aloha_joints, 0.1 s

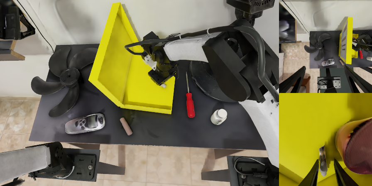R joints 42 142 98 -39 0 -2, 357 10 20, 9 10 -99, 69 -72 -1, 35. L joints 12 76 100 -84 7 11, 273 346 423, 50 -2 -86, -2 -100 1, 92. Camera -13 -2 715, 40 13 -91, 6 -99 -12
[0.212, 1.327, 1.738, -1.474, 0.131, 0.197, 1.00, 0.726, 2.479, 1.712, -0.673, -0.003, -0.042, 0.38]

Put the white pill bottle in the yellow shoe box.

[0.212, 1.327, 1.738, -1.474, 0.131, 0.197, 1.00, 0.727, 2.446, 1.789, -0.780, -0.005, -0.044, 0.39]
